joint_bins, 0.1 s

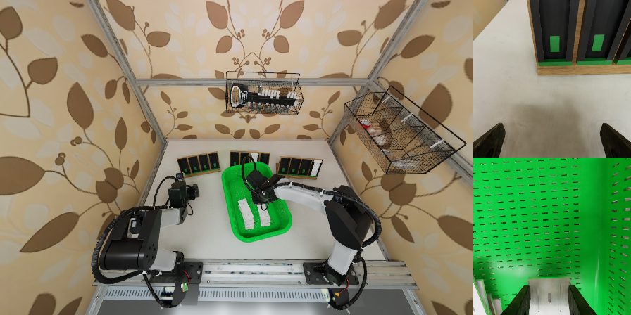R joints 44 109 74 -42 10 34, 302 -49 38, 27 3 -96, 16 -99 1, 38. L joints 1 87 22 31 -10 -7, 361 340 44, 80 19 -56, 22 -97 -2, 94. Camera -47 61 792, 63 1 -77, 1 -100 -1

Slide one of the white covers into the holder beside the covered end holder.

128 124 138 115 129 129 92 128 128 128 128 128 128 255
